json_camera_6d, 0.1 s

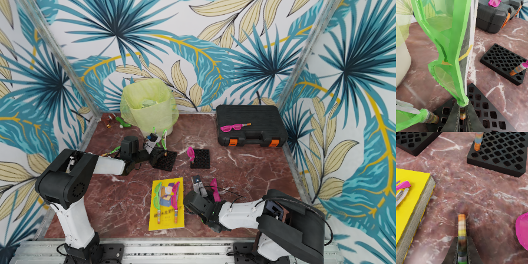R -1 279 767, -22 -8 97, 95 -26 20, 10. L -174 95 861, 74 -13 66, 62 53 -58, 10. Camera 793, 1 -62 -79
{"right": {"position": [-0.001, 0.279, 0.767], "rotation": [-0.236, -0.963, -0.130, 0.946, -0.259, 0.195], "gripper": 0.010}, "left": {"position": [-0.174, 0.095, 0.861], "rotation": [0.273, -0.837, -0.474, 0.619, 0.530, -0.580], "gripper": 0.010}}

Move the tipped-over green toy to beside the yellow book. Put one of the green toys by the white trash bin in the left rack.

{"right": {"position": [-0.003, 0.273, 0.763], "rotation": [-0.213, -0.966, -0.149, 0.949, -0.240, 0.206], "gripper": 0.000}, "left": {"position": [-0.170, 0.099, 0.866], "rotation": [0.274, -0.838, -0.473, 0.617, 0.530, -0.581], "gripper": 0.000}}
